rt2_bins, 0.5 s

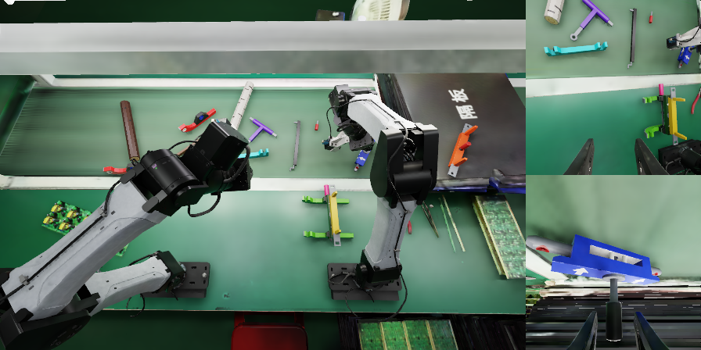R 405 -328 77, 0 -65 -76, 100 0 0, 35. L 224 64 250, 41 -31 -86, -6 -95 31, 39. Camera 3 5 773, 38 2 -92, 1 -100 -2

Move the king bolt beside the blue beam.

0 128 128 128 128 128 128 163 128 128 128 128 128 128 149
